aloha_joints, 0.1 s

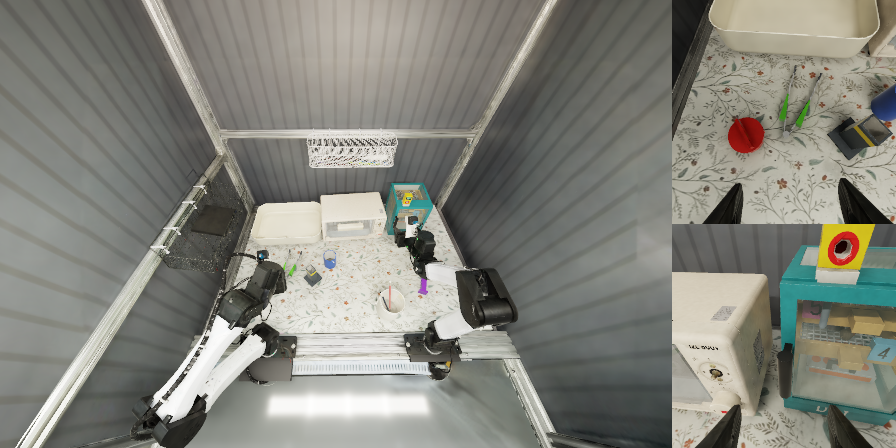R joints 5 89 34 42 -3 -2, 438 -252 170, 96 15 -23, 16 -99 1, 59. L joints -29 37 47 -61 -26 -29, 194 282 208, 69 11 -71, 16 -99 1, 61. Camera -115 49 882, 63 0 -77, -1 -100 -1
[-0.503, 0.640, 0.813, -1.067, -0.451, -0.510, 0.65, 0.090, 1.548, 0.596, 0.727, -0.059, -0.027, 0.64]

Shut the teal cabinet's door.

[-0.503, 0.640, 0.813, -1.067, -0.451, -0.510, 0.65, 0.098, 1.340, 0.502, 0.579, 0.023, 0.004, 0.65]
